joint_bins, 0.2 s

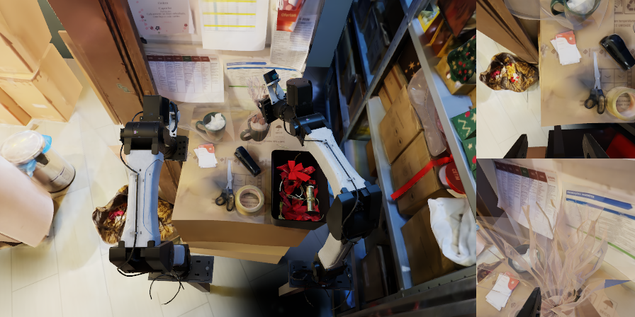R joints 19 101 94 -21 -18 -8, 485 -11 293, 70 56 -45, 61 -79 -3, 30. L joints 3 79 99 -86 3 5, 280 240 293, 40 -1 -92, -4 -100 0, 51. Camera -122 42 979, 49 2 -87, 5 -100 1

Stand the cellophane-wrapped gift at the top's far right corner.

117 136 138 125 123 126 0 104 129 123 128 123 110 136
